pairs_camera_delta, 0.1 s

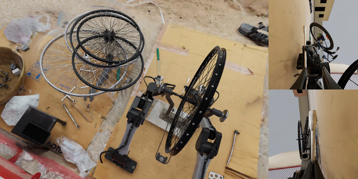R 374 -16 1087, -54 -73 43, 0 51 86, 6. L 273 -15 1051, 96 -23 15, 4 -44 -90, 30. Camera 1040, 0 -41 -91

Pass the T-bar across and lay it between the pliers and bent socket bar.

R: position x=+39 y=-8 z=-47 rotation rx=+2.1 ry=+6.2 rz=-2.2 grip=-6 | L: position x=-25 y=-17 z=-26 rotation rx=+3.5 ry=-2.9 rz=-0.7 grip=+1
